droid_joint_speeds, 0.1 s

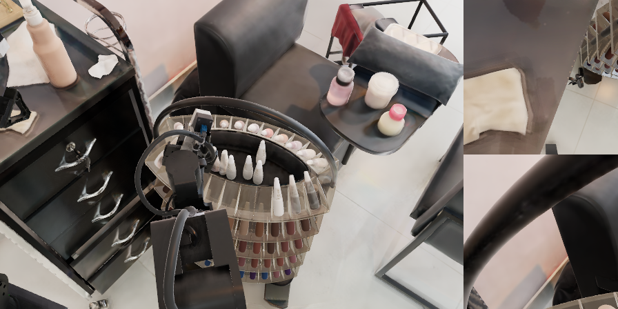R joints 32 110 46 58 10 20, 450 16 840, 92 38 -11, 33 -89 -32, 13. L joints 13 78 99 -85 5 11, 278 281 996, 45 1 -89, 2 -100 0, 92. Camera 6 -242 1522, 51 19 -84, 35 -94 0

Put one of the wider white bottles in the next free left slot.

[-0.04, -0.28, 0.13, -0.98, -0.31, 0.36, 0.91, 0.00, 0.00, 0.00, 0.00, 0.00, 0.00, 0.00]
